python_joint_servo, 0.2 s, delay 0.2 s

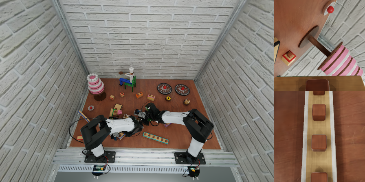R joints 45 104 53 1 -21 -24, 265 41 30, 15 67 -73, 97 -24 -2, 31. L joints -58 96 52 -78 -64 108, 227 227 124, 64 67 -37, -22 63 75, 64. Camera -115 67 889, 62 0 -79, 1 -100 1
right.servo_j([0.779, 1.821, 0.919, 0.016, -0.373, -0.417])
right.gripper.move(0.031)
left.servo_j([-1.018, 1.680, 0.906, -1.363, -1.125, 1.889])
left.gripper.move(0.064)

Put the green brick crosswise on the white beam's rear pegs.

right.servo_j([0.777, 1.838, 0.876, 0.112, -0.375, -0.419])
right.gripper.move(0.000)
left.gripper.move(0.023)
